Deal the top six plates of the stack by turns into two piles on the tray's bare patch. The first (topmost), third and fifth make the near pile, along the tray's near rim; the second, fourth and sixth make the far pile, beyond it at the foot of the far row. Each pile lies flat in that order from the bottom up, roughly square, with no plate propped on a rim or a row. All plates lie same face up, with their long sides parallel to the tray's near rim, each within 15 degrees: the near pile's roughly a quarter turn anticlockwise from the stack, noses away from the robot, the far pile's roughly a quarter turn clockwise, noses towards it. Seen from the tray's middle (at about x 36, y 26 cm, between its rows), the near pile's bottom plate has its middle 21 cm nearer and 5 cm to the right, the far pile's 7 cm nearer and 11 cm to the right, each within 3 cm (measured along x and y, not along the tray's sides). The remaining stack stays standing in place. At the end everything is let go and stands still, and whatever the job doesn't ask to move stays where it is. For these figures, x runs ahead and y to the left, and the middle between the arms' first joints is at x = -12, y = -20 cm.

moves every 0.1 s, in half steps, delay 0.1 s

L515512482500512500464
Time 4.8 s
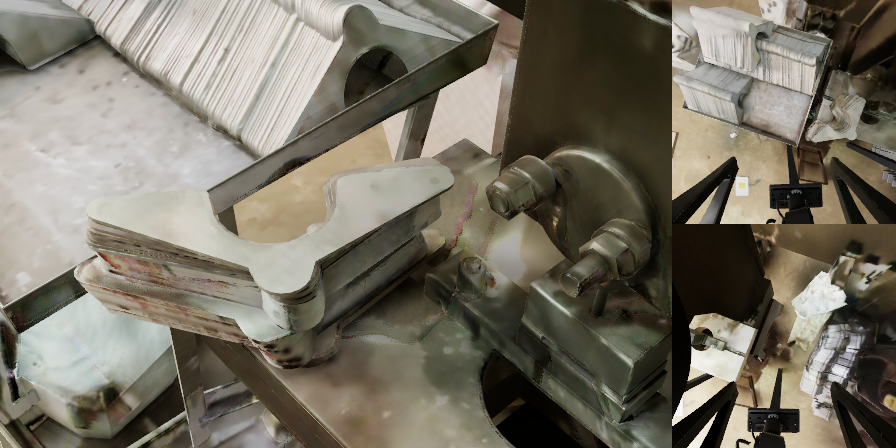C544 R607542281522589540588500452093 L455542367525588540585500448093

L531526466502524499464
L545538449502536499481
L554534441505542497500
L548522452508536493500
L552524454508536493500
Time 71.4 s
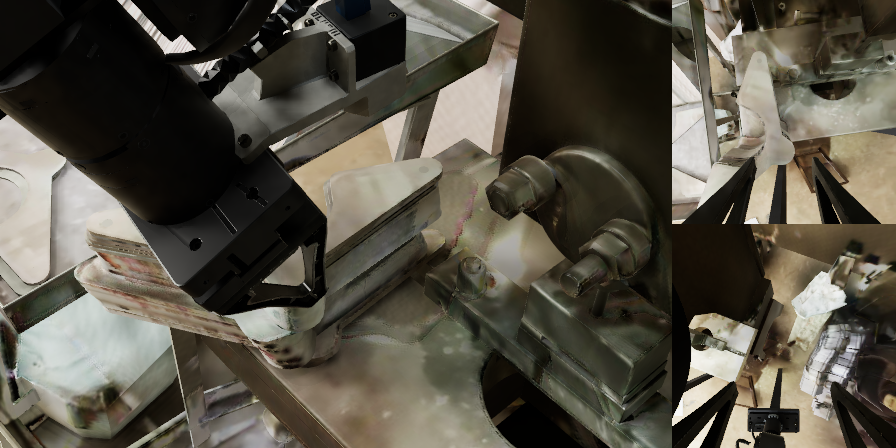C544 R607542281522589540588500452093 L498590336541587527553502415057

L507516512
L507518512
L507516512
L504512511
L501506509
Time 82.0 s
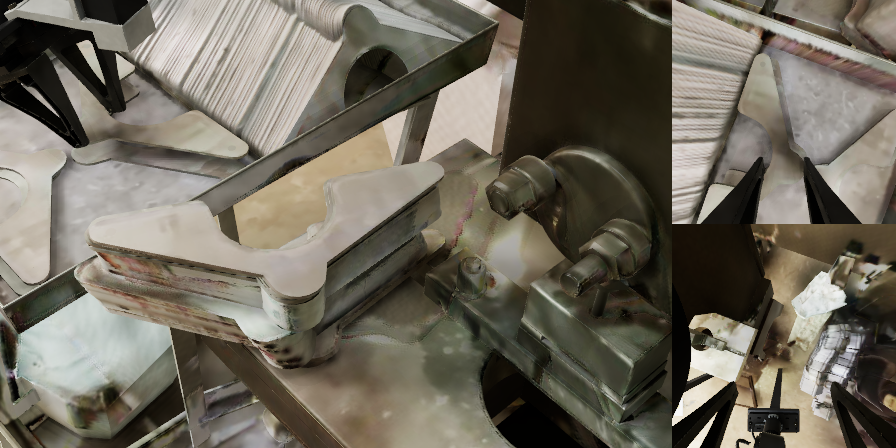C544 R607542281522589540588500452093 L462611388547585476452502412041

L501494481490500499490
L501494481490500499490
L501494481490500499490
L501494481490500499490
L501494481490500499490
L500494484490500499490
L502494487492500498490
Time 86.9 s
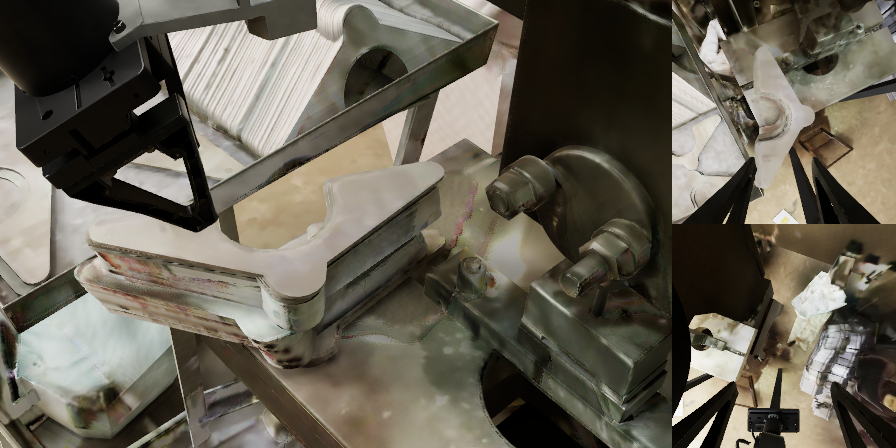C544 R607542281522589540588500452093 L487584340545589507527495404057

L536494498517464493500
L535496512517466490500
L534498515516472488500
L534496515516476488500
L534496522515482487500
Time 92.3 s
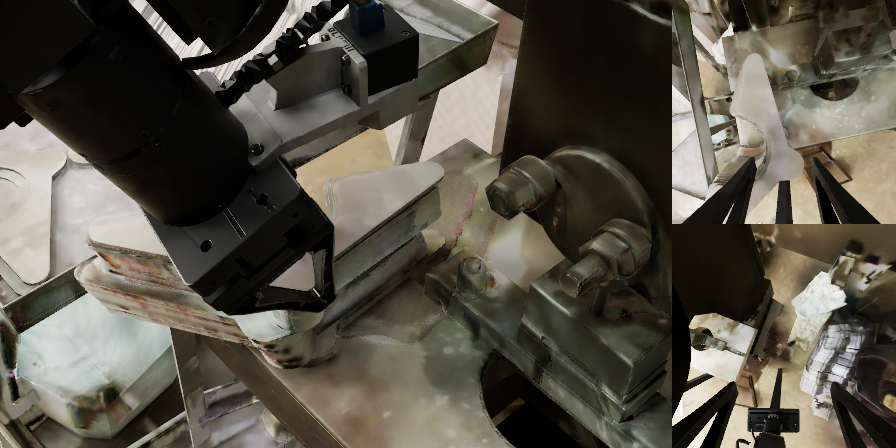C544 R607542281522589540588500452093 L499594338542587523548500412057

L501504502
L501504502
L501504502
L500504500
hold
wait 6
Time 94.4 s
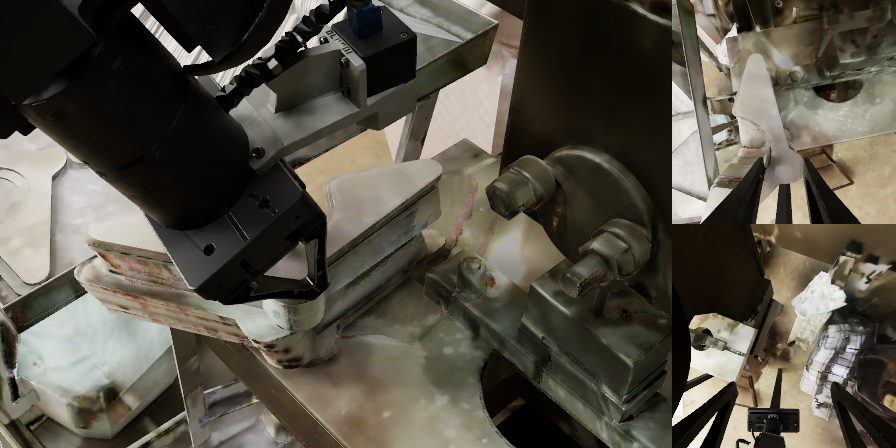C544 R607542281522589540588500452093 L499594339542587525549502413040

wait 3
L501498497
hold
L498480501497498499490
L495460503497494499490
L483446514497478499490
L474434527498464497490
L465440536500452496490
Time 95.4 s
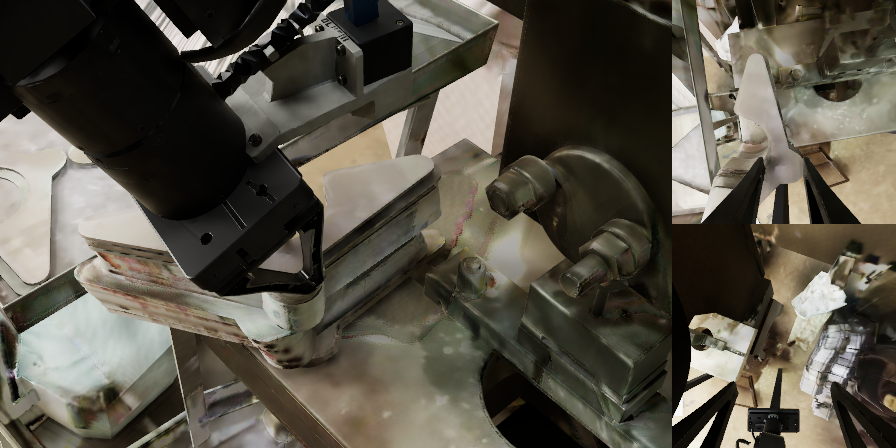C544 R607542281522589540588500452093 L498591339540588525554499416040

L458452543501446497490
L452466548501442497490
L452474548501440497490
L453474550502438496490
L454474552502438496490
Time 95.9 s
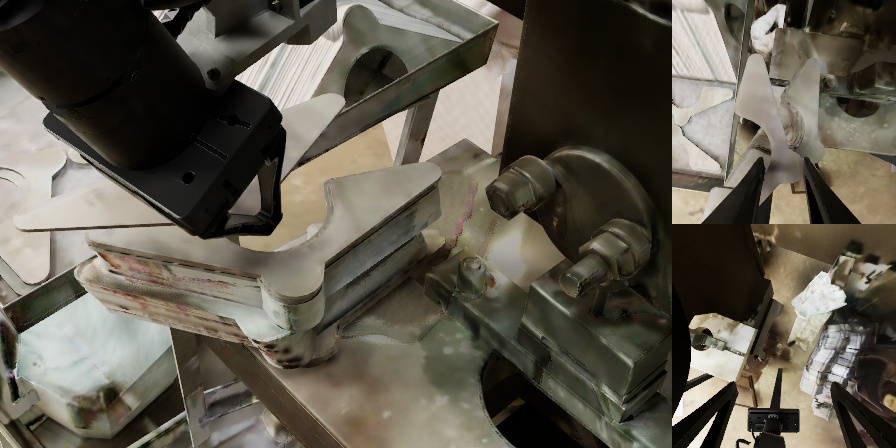C544 R607542281522589540588500452093 L491588344531589534576498436040

L453474555504438495490
L453476555505438497490
L452482553503440498490
L452486553502440499490
L447490553503438501490
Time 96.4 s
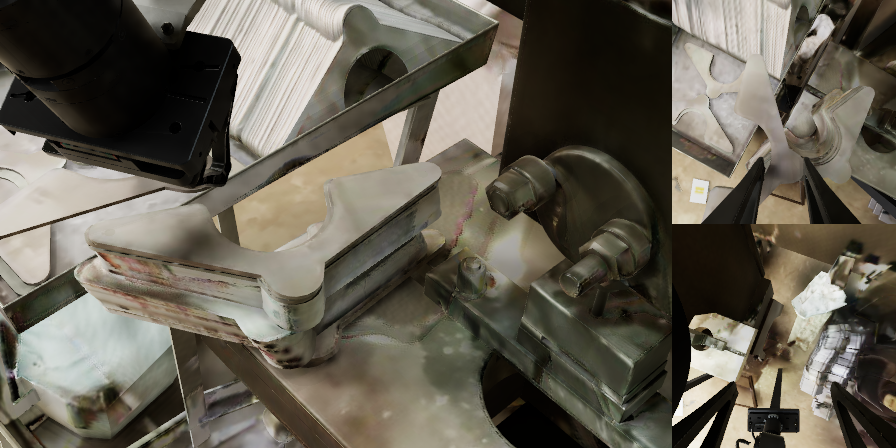C544 R607542281522589540588500452093 L483588352519589542594496467040

L446492551503438501490
L446494551503440501490
L446494551503440501490
L446494551501440502490
L446494550502440503490
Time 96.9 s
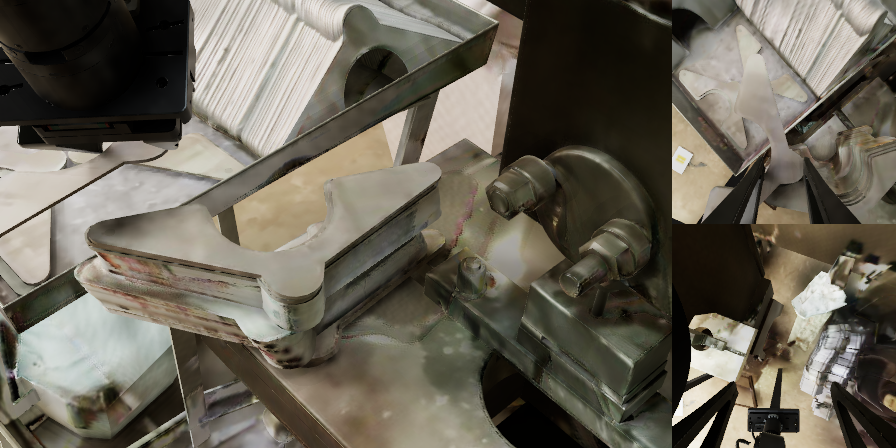C544 R607542281522589540588500452093 L474590361503590544600494506040

L445496548502440503490
L442498547502440503490
L439500546502440503490
L439500546500440504490
L440500544500442504490
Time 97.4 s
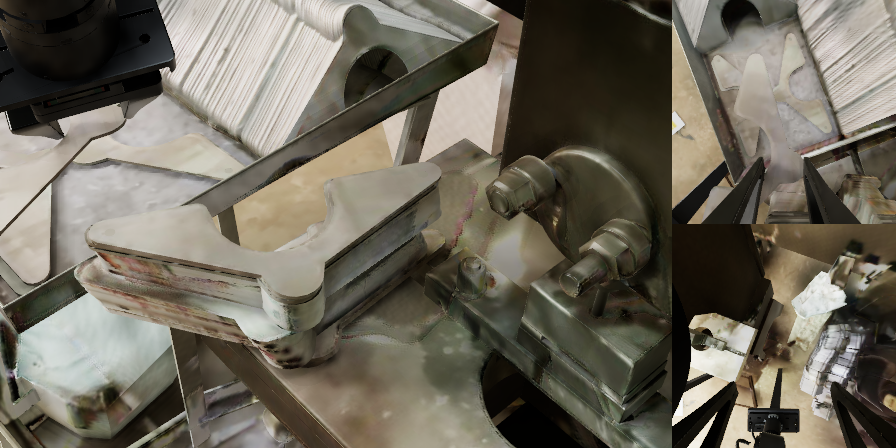C544 R607542281522589540588500452093 L466592369489591541592494538040

L440502544501442506490
L437508543500442507490
L434512542500442507490
L437528539500446507490
L442536531500456507490
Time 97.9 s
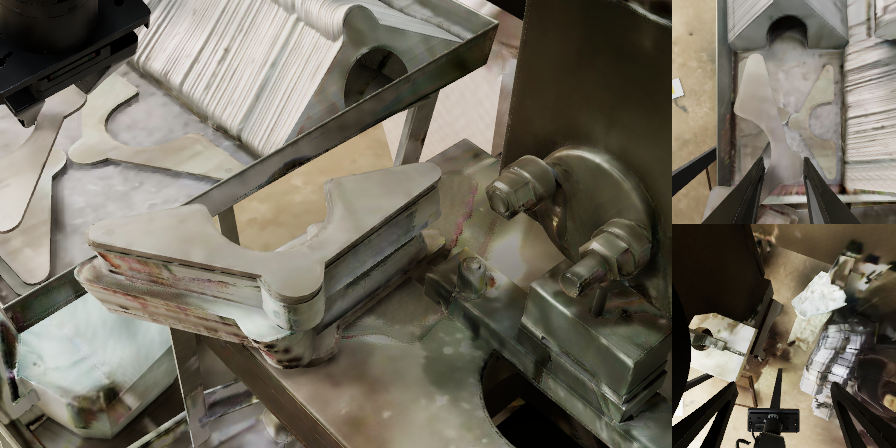C544 R607542281522589540588500452093 L457597378477591534573493568040

L456534523500466507490
L467530519501478506490
L474528515501486506490
L475528509501490509490
L474528503499492510490
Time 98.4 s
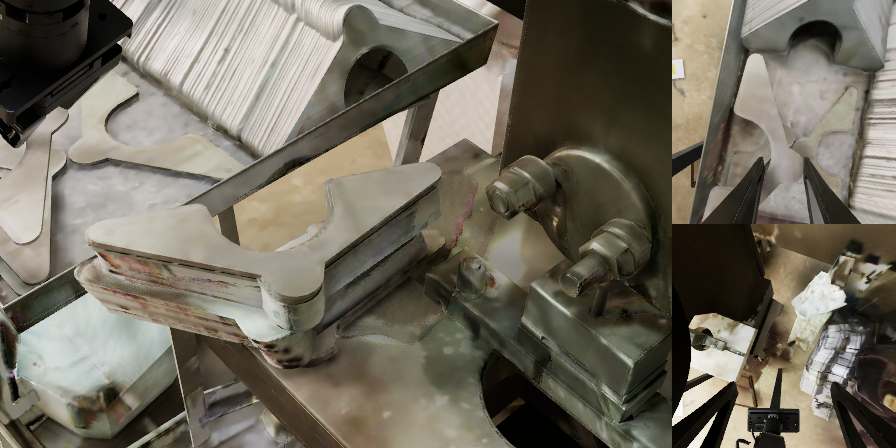C544 R607542281522589540588500452093 L453604382473592529560493579040

L475522501497492511490
L475516501499494510490
L475516501499494510490
L474518499497496511490
L474520499497496511490
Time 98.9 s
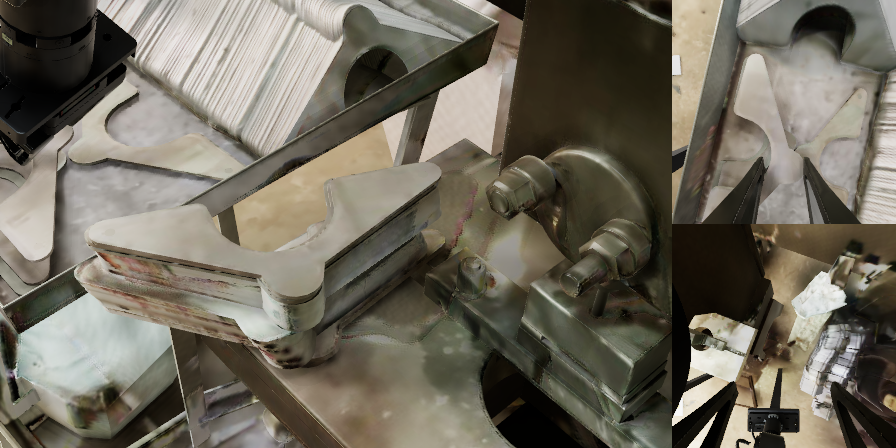C544 R607542281522589540588500452093 L453608383473592529559492581040

L474518499497496511490
L475512496497496511490
L475506496497496511490
L475502496497496511490
L475502496495498512490
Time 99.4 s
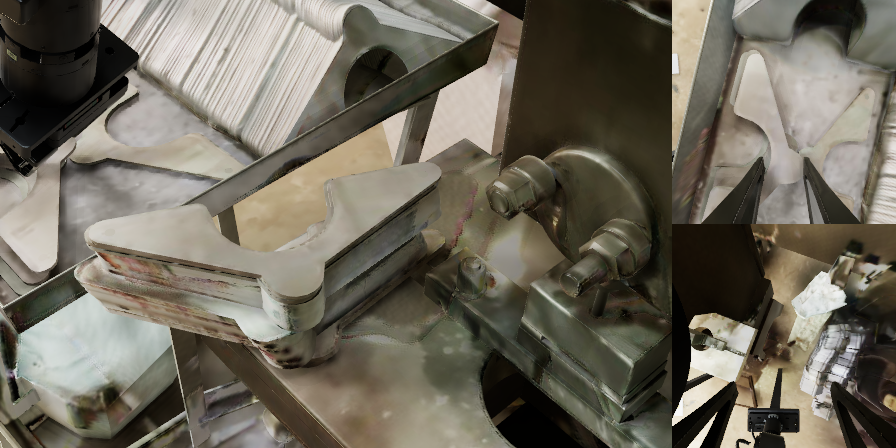C544 R607542281522589540588500452093 L453611383473592529558491581040

L475502496495498512490
L476502495494498510490
L480502493494498510490
L481500495495498507490
L483500494495500507490
L483500494495500507490
L483500494495500507490
L483500494495500507490
L483500494495500507490
L484500493495500507490
L484500493495500507490
L484500493495500507490
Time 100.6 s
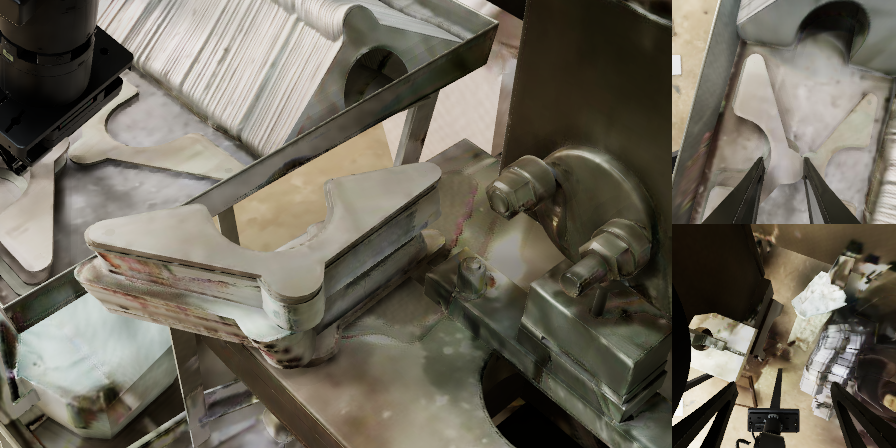C544 R607542281522589540588500452093 L451611383471591529557493582040

L486500492495500507490
L487500494495500507490
L487500494495500507490
L487500494495500507490
L487500494495500507490
L488500495495500507490
L488500495497500506490
L488500495496500505490
L491500496496500505490
L490500494496500505490
L491500496496500505490
L490500494496500505490
L491500496496500505490
L491500496496500505490
L490500494496500505490
L491500496496500505490
L491500496496500505490
L491500496496500505490
L490500494496500505490
L491500496496500505490
L491500496496500505490
L492500498
L494498497
L495498499
L495498499
L495498499
L495498499
L493504500499502505490
L490512499
L490516499
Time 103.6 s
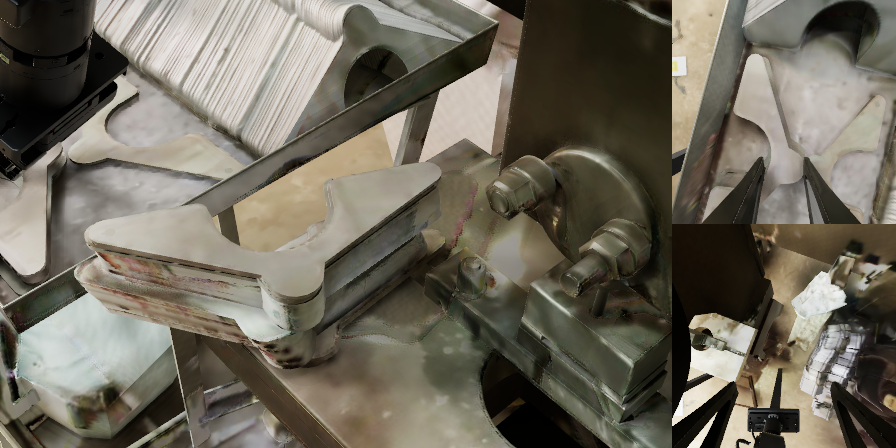C544 R607542281522589540588500452093 L450611382469591527557494582040

L492520498
L494512501
L495506503
L495502503501502502514
L494502501499502503508
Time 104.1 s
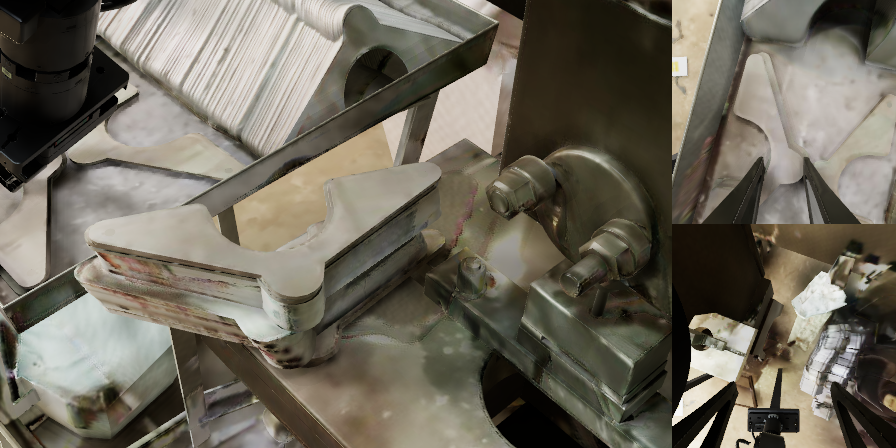C544 R607542281522589540588500452093 L450614382469591527557495582041

L495502499
L495502499
L495502499
L496502498
L496502498
L498476497499506503500
L500450493499508503500
L510420485499522503510
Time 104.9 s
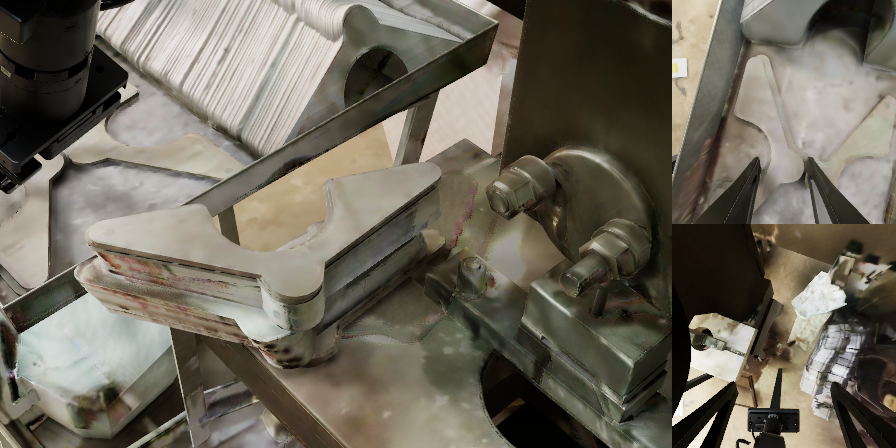C544 R607542281522589540588500452093 L449613382468591527558496582048

L522392483504534502510
L534394476505546501506
L540412465502552503500
L537436460499556505500
L536450459497556506500
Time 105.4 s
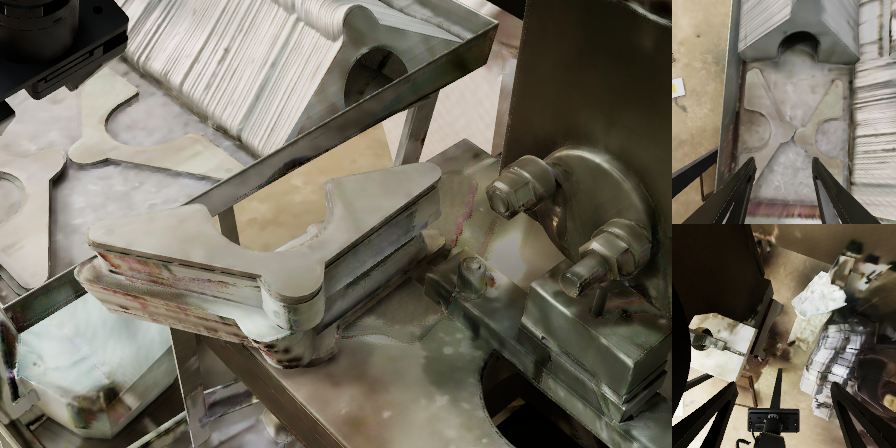C544 R607542281522589540588500452093 L454597379475590537573493568057

L536458459499558505500
L539466455498558504500
L539470455497560502500
L541472456497560502500
L544476456498560501500
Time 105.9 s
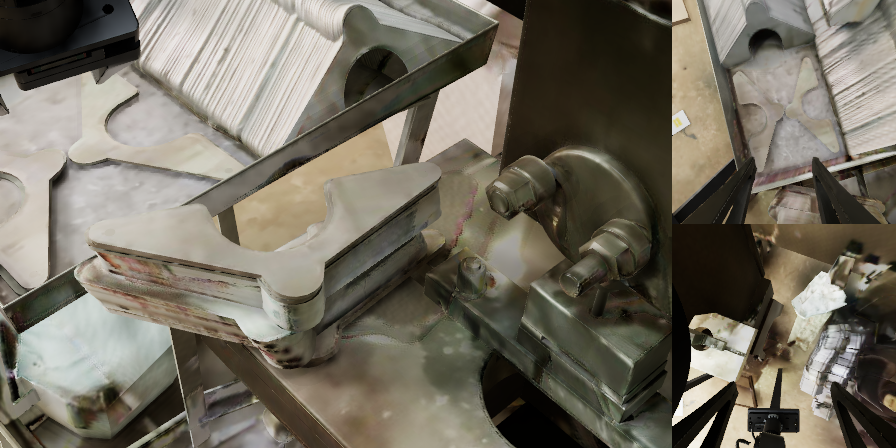C544 R607542281522589540588500452093 L461589372485588544592495540057

L546478455498560501500
L546480455498560501500
L547480457500560500500
L547482457500562500500
L547484457499562498500
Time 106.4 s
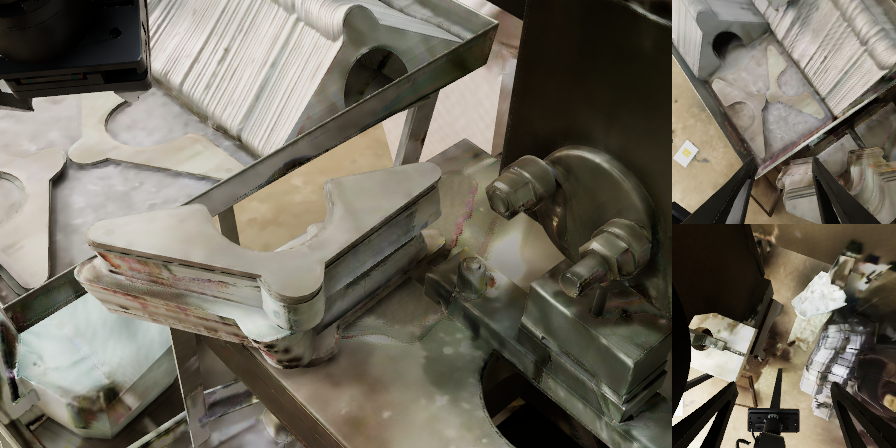C544 R607542281522589540588500452093 L468585364499588548600498507057

L548484459501562497500
L551484459501562497500
L553484456502562496500
L556484457502562496500
L556486454501562495500
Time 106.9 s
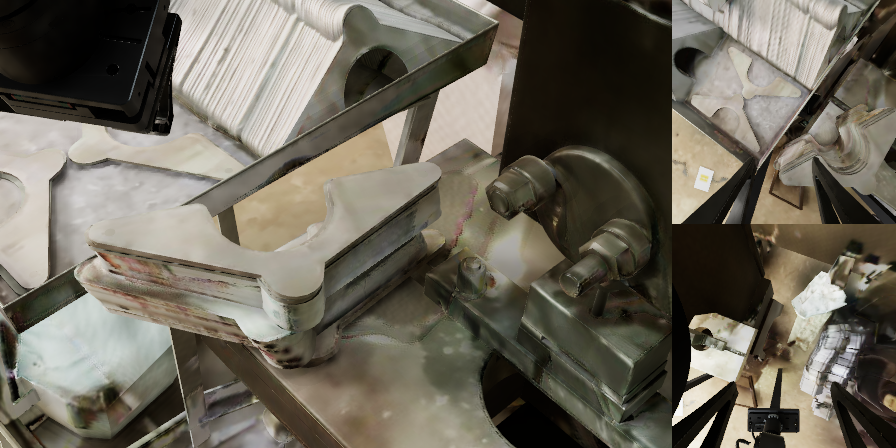C544 R607542281522589540588500452093 L475584357513588545596500472057

L558486453503562494500
L561488449503562494500
L565488444503562494500
L571492439502562492500
L570498437502556492500
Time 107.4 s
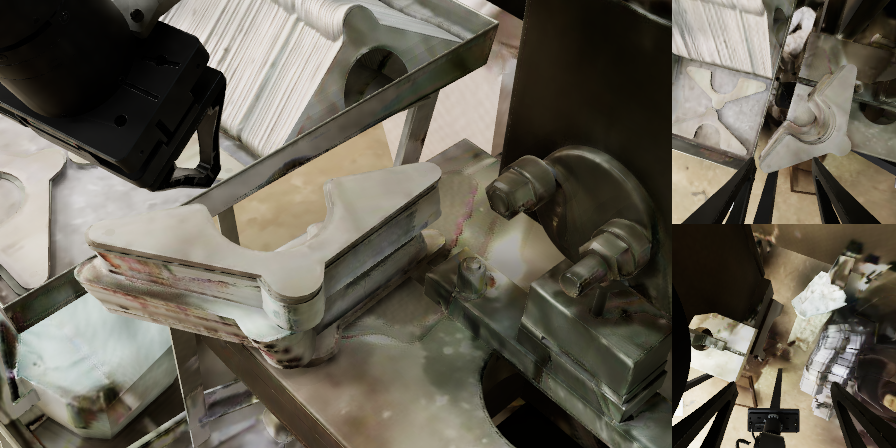C544 R607542281522589540588500452093 L483583348526589538581502441057

L558498448501544490500
L552504461501534490500
L549508472501526490500
L549512472499524491500
L546512476499522491500
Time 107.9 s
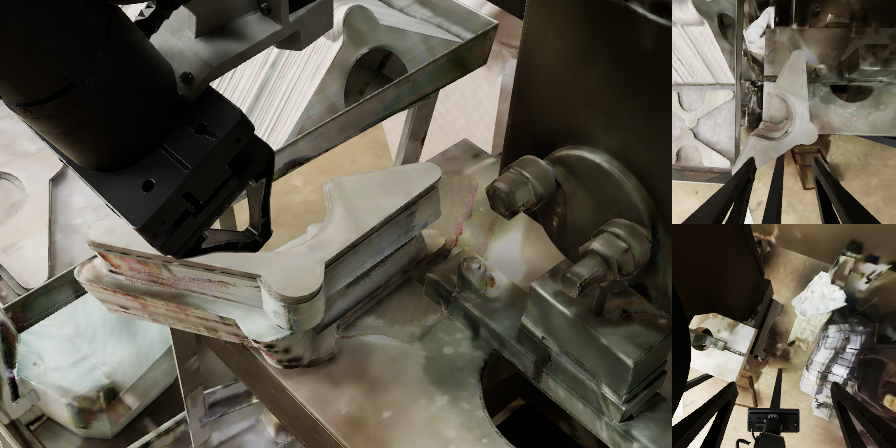C544 R607542281522589540588500452093 L490586339534588532565503424057

L537504484499516491500
L532502488499512491500
L532504491499510491500
L530508492499510491500
L530510492499510491500
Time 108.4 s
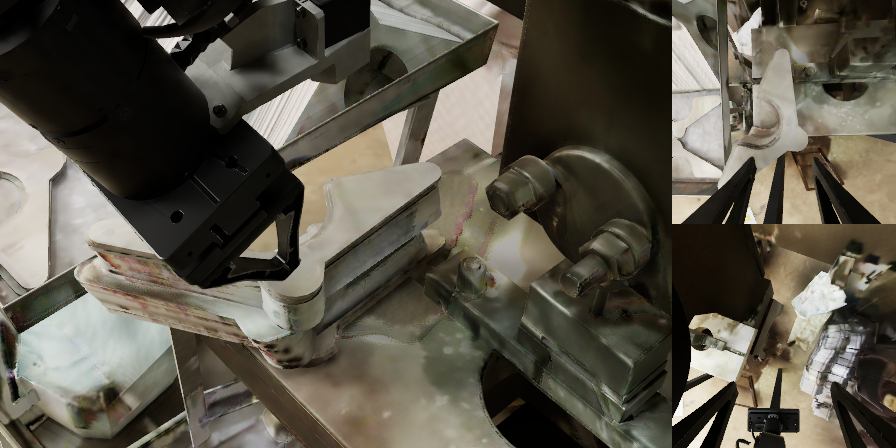C544 R607542281522589540588500452093 L494588338535588531562503421057

L531510494499510491500
L531506494499510491500
L527502491499510491500
L523498492498510489500
L522494490498508489500
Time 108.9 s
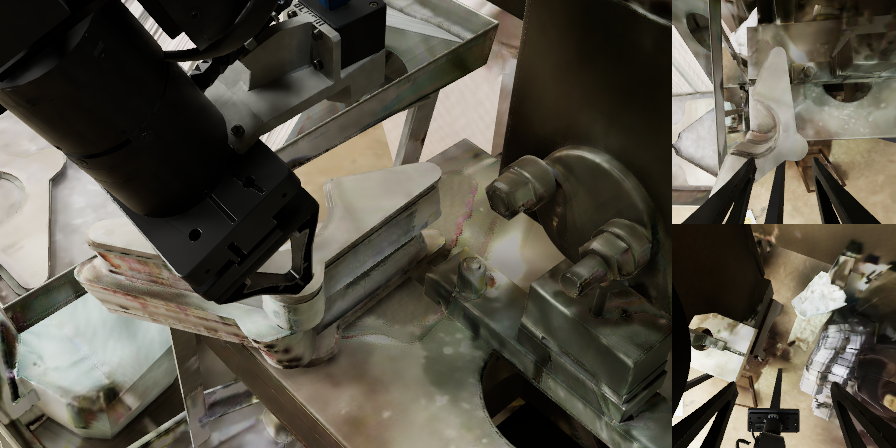C544 R607542281522589540588500452093 L495591338535588531561503420057

L520494491498508492500
L520492491498508492500
L518492492498508492500
L520492491498508492500
L520492491498508492500
L518492492498506492500
L518492492498506492500
L518492492498506492500
L520492491498506492500
L520492491498506492500
L518492492498506492500
L518492495498506492500
L516492496499506491500
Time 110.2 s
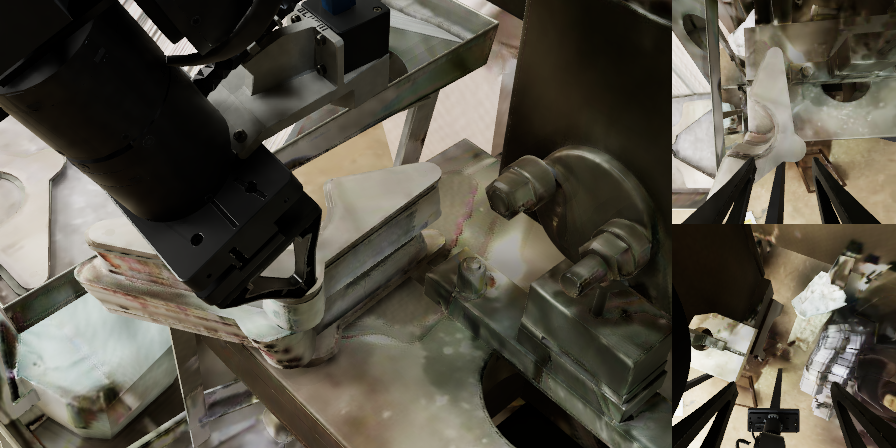C544 R607542281522589540588500452093 L496591338536588530560503420057

L516492496500506493500
L514492497500504493500
L513494495499504494500
L513494495499504494500
L513494495499504494500
L513494495499504494500
L513494495499504494500
L513494495499504494500
L511494496500504496500
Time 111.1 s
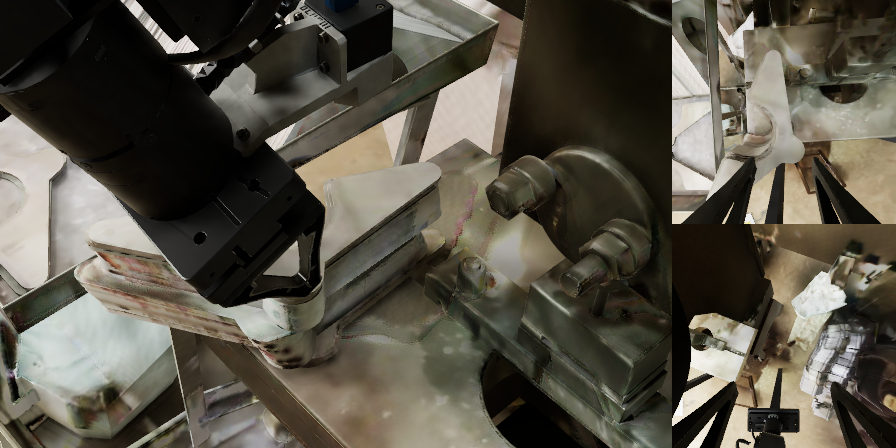C544 R607542281522589540588500452093 L497591338538588530559502419057

L509496495
L505496497
L503496498
L503496501
hold
L505502501
L509510504
L508510502
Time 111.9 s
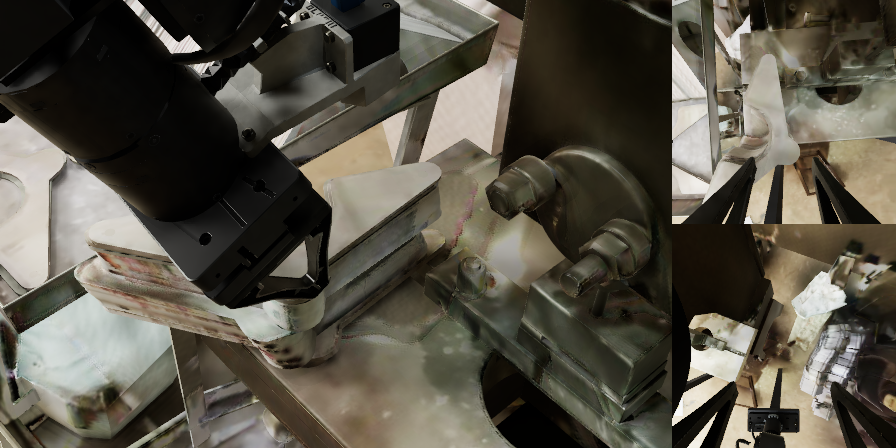C544 R607542281522589540588500452093 L498591337539587529558501419057

L508514502500502500500
L506516503
L506516503
L506518503
L506518506
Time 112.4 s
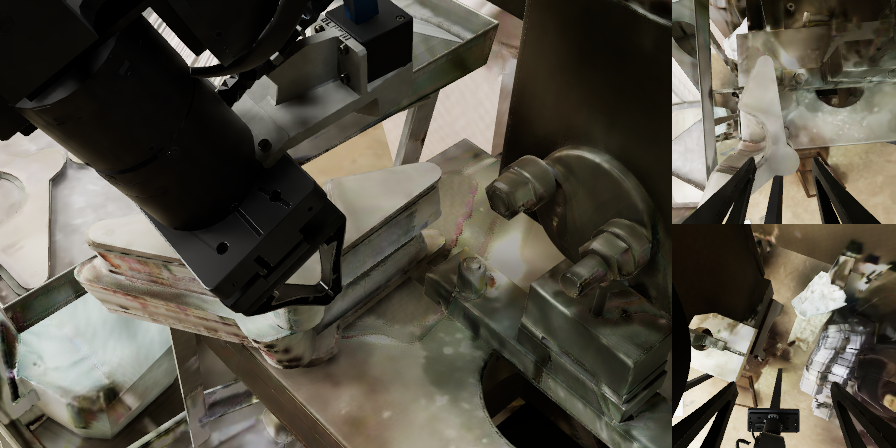C544 R607542281522589540588500452093 L499593338539587529558501418057

L505514504
L502510503
L501504502
L499504503
L497504502
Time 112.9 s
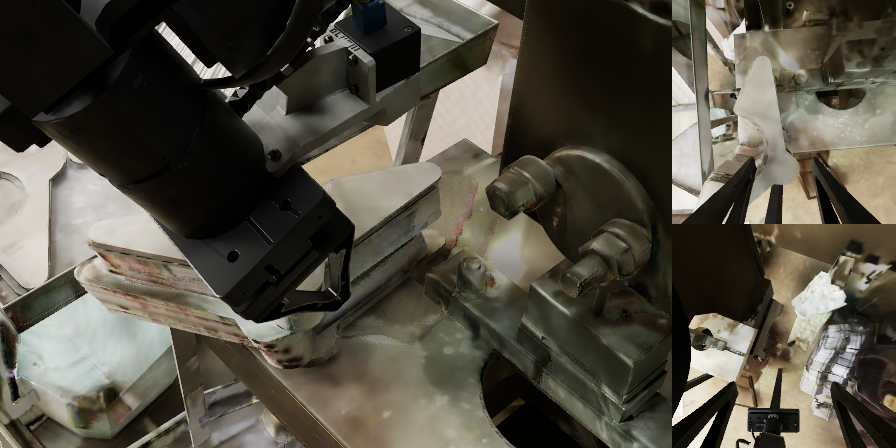C544 R607542281522589540588500452093 L500594338540587529558501418057

L497504502
L497504502
L498504501
L498504501
L498504501
L498504501
L498504501
L498504501
L498504501
L498504501
L498504501
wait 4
L500500500500500500492
L500500500500500500492
L498500501500500500484
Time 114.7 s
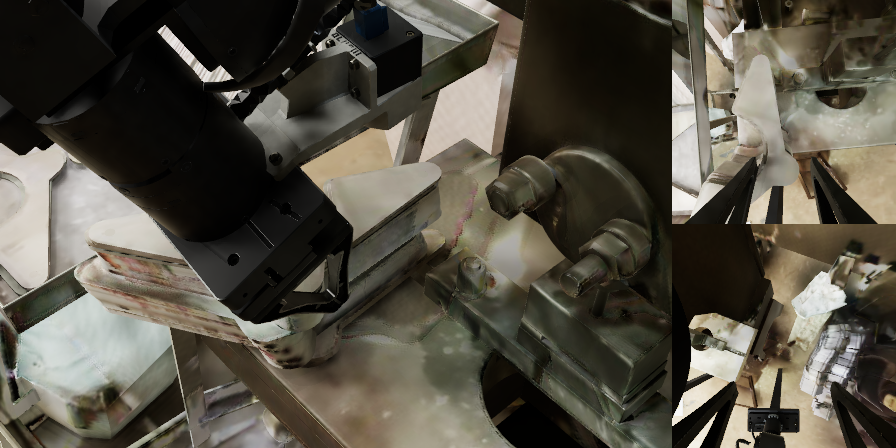C544 R607542281522589540588500452093 L500595338540587529557501418052

L497500499500500500484
L497502499500500500484
L497502499500500500484
L497500499500500500492
L497500499500500500492
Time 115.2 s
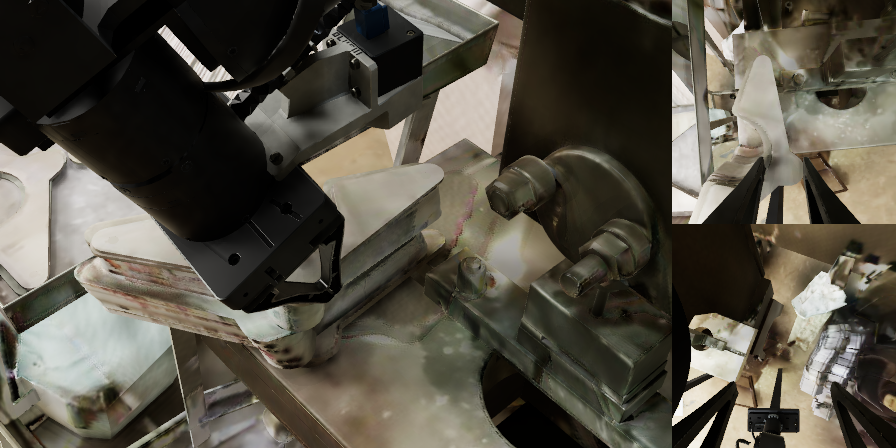C544 R607542281522589540588500452093 L500595338540587529557501418040

L497500499500500500492
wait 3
L496482500498502501490
L493464504498504501490
L481448520499516498490
L472432535501526497490
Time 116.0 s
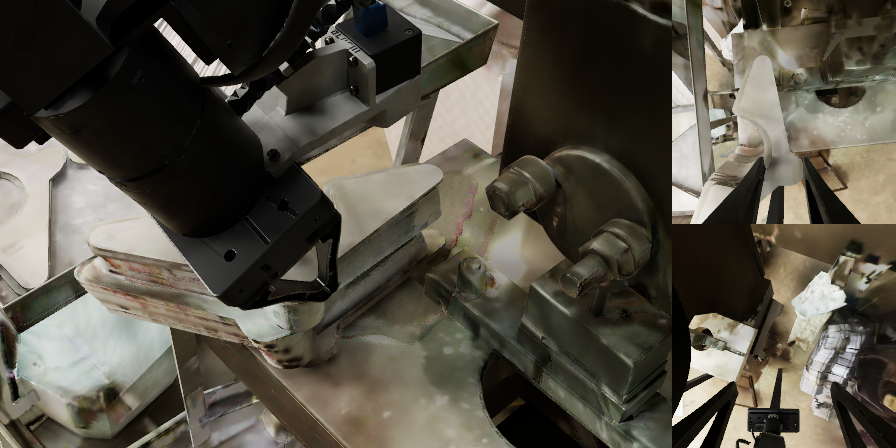C544 R607542281522589540588500452093 L500594339540588527556501417040

L465436552501540495490
L466444557502552492490
L465462555502562492490
L464472550502568492490
L468480548502572492490
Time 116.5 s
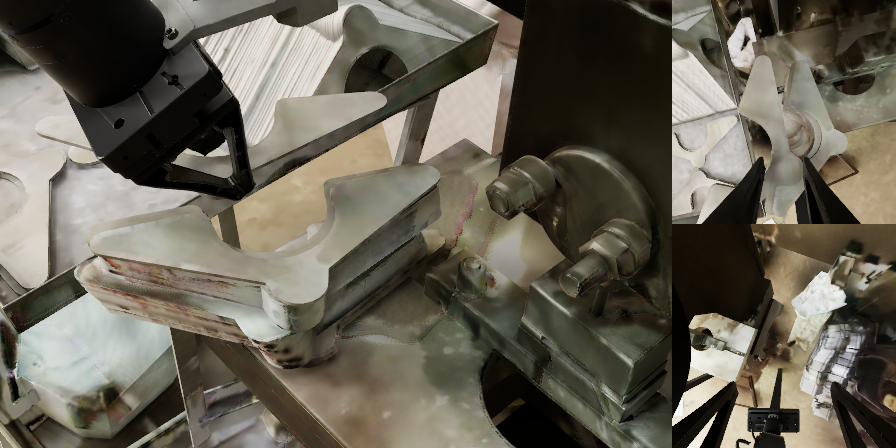C544 R607542281522589540588500452093 L488588352544588519541499409040

L471482549501572490490
L487480526503558489490
L485480527503558489490
L478480531502558487490
L485480530500546488490
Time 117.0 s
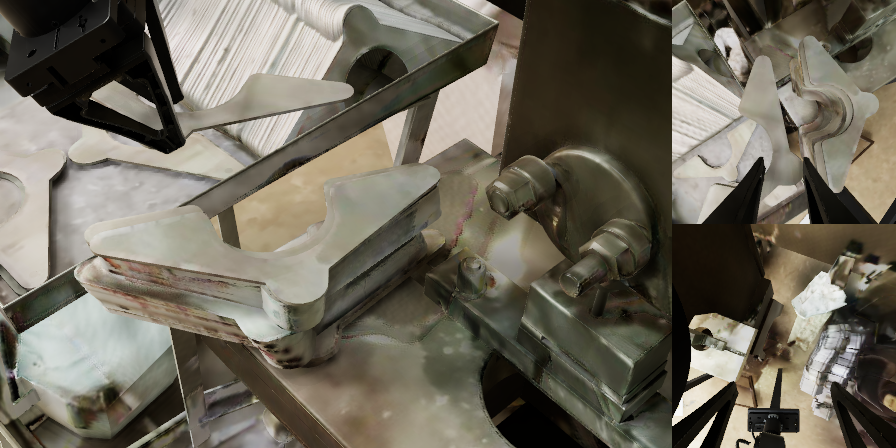C544 R607542281522589540588500452093 L480589362548587503510498401040

L476486535500546488490
L472488532498552489490
L482484524496544489490
L472492532497544490490
L468496525494548490490
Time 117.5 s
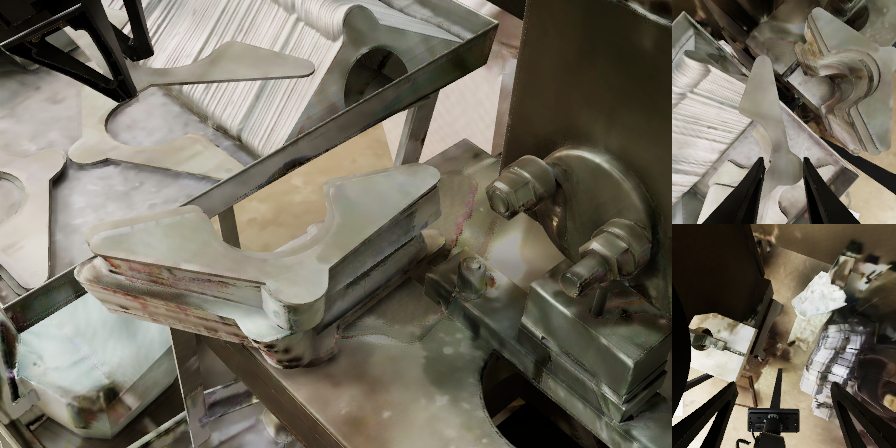C544 R607542281522589540588500452093 L472590374550587493486500401040

L479492519494542490490
L472508523494540490490
L471518517492540491490
L476516518491534492490
L479530512491526492490
